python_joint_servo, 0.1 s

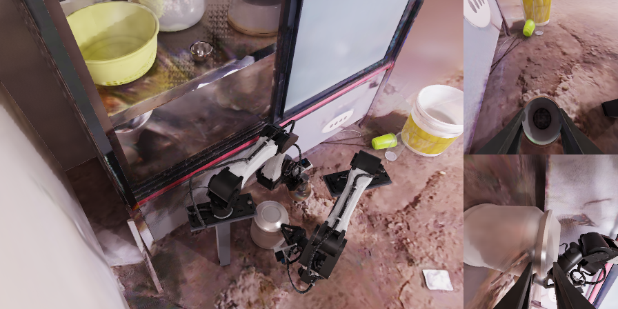R joints 133 198 89 -32 68 53, 14 -17 155, 87 42 -24, 22 10 97, 30. L joints -53 187 83 68 25 18, 220 -177 151, 10 -83 -54, -99 -12 0, 48. Camera -484 321 1423, 57 -15 -81, -25 -97 0
right.servo_j([2.329, 3.447, 1.554, -0.556, 1.179, 0.920])
right.gripper.move(0.030)
left.servo_j([-0.917, 3.268, 1.440, 1.185, 0.441, 0.306])
left.gripper.move(0.048)

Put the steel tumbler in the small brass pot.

left.servo_j([-0.928, 3.404, 1.572, 1.117, 0.431, 0.285])
left.gripper.move(0.042)
